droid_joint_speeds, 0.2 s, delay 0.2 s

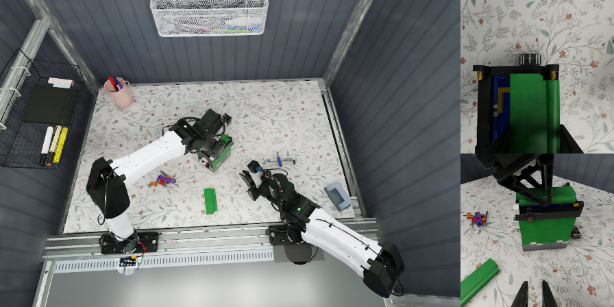R joints 45 31 11 -1 1 0, 195 -119 134, 68 64 -36, 69 -73 0, 14. L joints -48 105 91 -48 -6 -5, 312 -23 154, 39 -28 -88, -66 -75 -6, 44. Camera -146 -48 965, 46 -3 -89, -5 -100 0

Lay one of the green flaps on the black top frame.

[0.00, 0.00, 0.00, 0.00, 0.00, 0.00, 0.86, 0.00, 0.00, -0.06, 0.05, 0.00, 0.00, 0.64]
